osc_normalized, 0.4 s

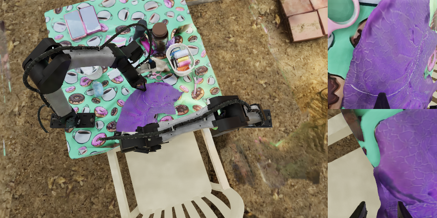R -94 98 28, 5 33 -94, 99 -17 0, 37. L 142 78 34, -38 -46 -80, -69 -43 58, 0. Camera -160 -15 879, 24 0 -97, -1 -100 0

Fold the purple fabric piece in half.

[0.000, -0.004, -0.012, -0.006, 0.000, -0.001, 1.00, 0.000, -0.001, 0.000, 0.000, 0.002, 0.006, 1.00]
